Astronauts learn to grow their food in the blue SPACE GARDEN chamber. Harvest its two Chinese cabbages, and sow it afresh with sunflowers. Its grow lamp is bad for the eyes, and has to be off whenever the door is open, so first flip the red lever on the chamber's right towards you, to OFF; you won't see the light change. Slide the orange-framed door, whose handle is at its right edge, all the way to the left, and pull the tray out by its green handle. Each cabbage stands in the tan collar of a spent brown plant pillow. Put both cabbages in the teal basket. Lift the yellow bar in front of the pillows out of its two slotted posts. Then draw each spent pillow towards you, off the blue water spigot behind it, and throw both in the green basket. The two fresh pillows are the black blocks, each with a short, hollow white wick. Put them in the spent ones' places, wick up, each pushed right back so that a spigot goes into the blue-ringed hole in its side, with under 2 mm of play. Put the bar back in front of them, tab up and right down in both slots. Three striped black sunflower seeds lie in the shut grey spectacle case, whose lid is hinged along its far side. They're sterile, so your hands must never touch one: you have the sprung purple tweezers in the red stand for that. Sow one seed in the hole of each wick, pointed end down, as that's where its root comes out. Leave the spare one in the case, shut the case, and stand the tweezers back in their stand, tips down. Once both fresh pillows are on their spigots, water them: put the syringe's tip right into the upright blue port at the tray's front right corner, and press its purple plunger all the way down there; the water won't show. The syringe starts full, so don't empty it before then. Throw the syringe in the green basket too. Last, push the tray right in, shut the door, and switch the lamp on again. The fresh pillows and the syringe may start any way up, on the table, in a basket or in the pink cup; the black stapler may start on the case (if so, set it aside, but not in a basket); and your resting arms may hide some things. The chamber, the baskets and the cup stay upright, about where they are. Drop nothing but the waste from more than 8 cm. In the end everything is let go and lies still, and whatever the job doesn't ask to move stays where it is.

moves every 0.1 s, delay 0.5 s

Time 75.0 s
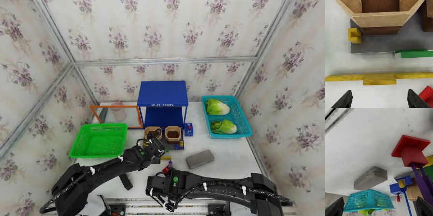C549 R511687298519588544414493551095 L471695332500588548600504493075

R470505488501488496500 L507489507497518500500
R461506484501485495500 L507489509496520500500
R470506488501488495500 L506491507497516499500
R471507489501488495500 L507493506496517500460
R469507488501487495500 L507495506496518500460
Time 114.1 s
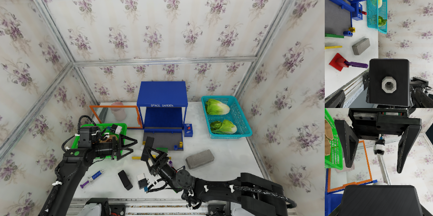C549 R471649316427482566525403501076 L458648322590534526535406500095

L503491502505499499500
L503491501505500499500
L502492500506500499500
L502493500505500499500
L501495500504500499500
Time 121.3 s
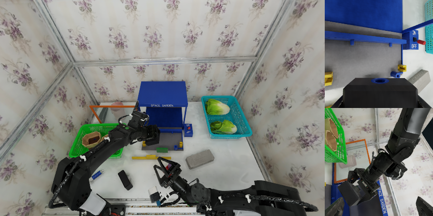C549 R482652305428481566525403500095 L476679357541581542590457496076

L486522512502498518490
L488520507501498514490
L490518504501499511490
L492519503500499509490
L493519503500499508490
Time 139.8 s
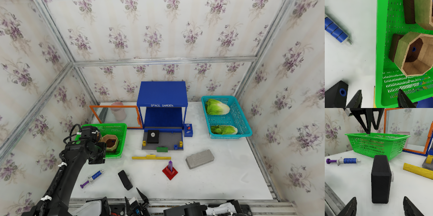C549 R448703286441501581581497559061 L407685327497597526492474596049

L496523463487480482500
L500522466488481482500
L507518471490486484500
L514518477492491486500
L519519481493494487500
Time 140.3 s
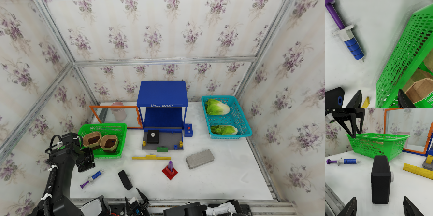C549 R448703286441501581581497559061 L393689319499598522460480589049

L521520483492495488500
L521519484492496488500
L521517484493496489500
L521516483493496489500
L521515483493496489500
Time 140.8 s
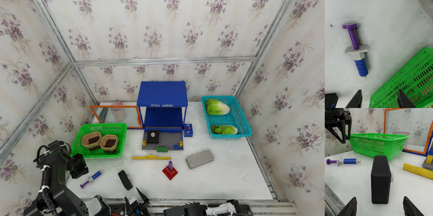C549 R448703286441501581581497559061 L384695313503598518440487579049

L521515483493497488500
L522513484493497489500
L523510483493498489500
L524507484493499489500
L525507483493499489500
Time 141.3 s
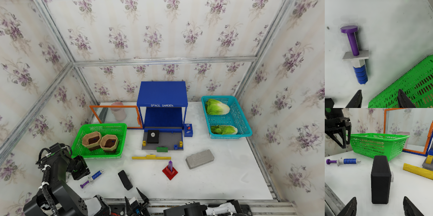C549 R448703286441501581581497559061 L384699313504598517437489577049

L525507483492499489500
L525507483492499489500
L523505483493499490500
L519503485493500491500
L514502488495500493500
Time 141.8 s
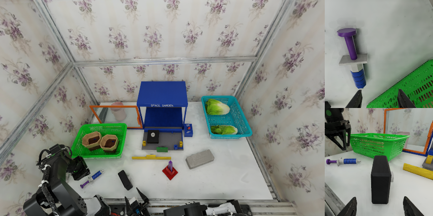C549 R448703286441501581581497559061 L383701313504598518436489576049

L510500492496500496500
L506500495498500498500
L503500497
hold
hold
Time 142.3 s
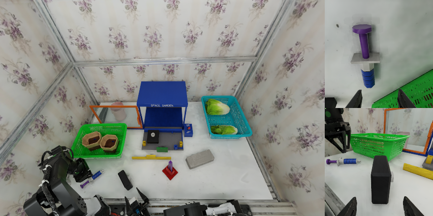C549 R448703286441501581581497559061 L387703310510598514434496575049

hold
hold
L506498504
L513497506
L511497505
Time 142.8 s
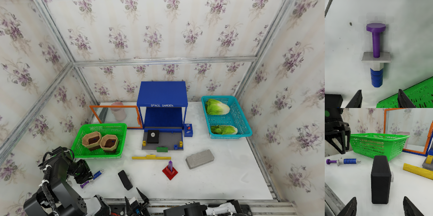C549 R448703286441501581581497559061 L389703309514598511433501575049

L504497503
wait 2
L500512502
L502524503
L503532505
L501532509
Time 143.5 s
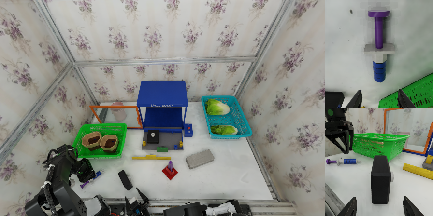C549 R448703286441501581581497559061 L392703310513598511435500576049

L496525512503500502500
L494520513504500503500
L494512511503499503500
L495507509503500502500
L496503507
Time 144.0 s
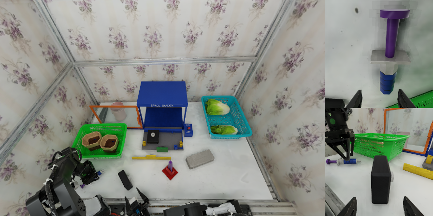C549 R448703286441501581581497559061 L395710308515598509434504575049

L497502505
L498502503
L498502503
L498502502500500500465
L499501502500500500465
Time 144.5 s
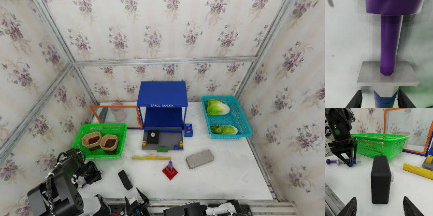C549 R448703286441501581581497559061 L394715311514598511434501575049

L499500501500500500481
L499500501501500500492
L499500501501500500493
L499500501500500500493
hold
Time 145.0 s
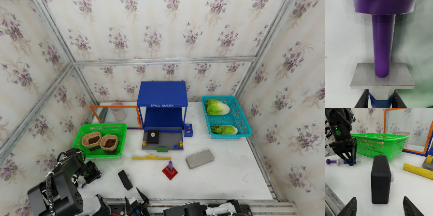C549 R448703286441501581581497559061 L394716311514598511434501575027

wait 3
L499491501
L500483501
L500474501
L500468500
L501474498
L503484496
L504492494
L503494496
L502494497
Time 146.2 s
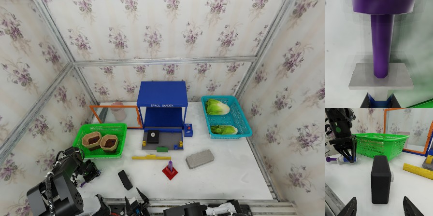C549 R448703286441501581581497559061 L393713312514598511434500575022

L501494498
L500494499
L499495501
L499497501
hold
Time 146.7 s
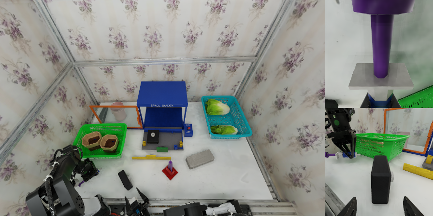C549 R448703286441501581581497559061 L394709312514598511434501575022

hold
hold
R492501511
R484501522
R479501529
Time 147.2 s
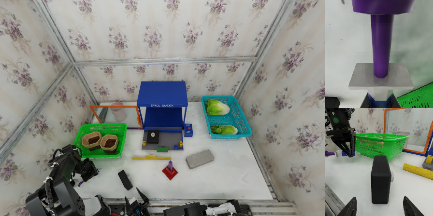C549 R448703286441501581581497559061 L394707312514598511434501575022

R476501528
R479501518
R482501510
R487501503
R491501500
R494500499
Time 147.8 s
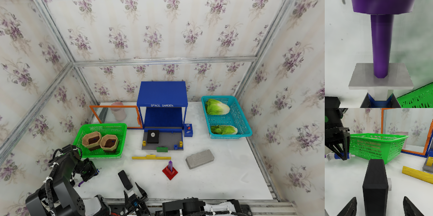C549 R445703294443501582582498557061 L394707312514598511434501575022

R495500499
R496499499
R496499499
R497499499499500501465
R498499500499500500465
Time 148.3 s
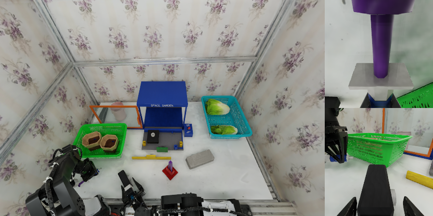C549 R441704298442501581581497558061 L394707312514598511434501575022

R499500500500500500482
R500500500500500500492
R500500500500500500492
R500500500500500500492
R500491500
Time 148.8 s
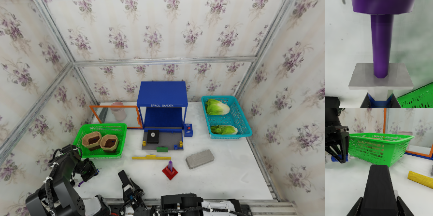C549 R440703298441501581581497559039 L394707312514598511434501575022

R500483500
R500474500
R500466500
R501467500
R501469500500501505490
R501474500500501506490
R502477500500501506490
R502476500500501506490
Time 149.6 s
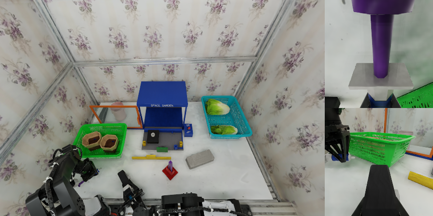C549 R439703298441503581581495559034 L394707312514598511434501575022

R501475500499501507490
R501476500499501507490
R501482500500501506490
R502491500500501504490
R502499500
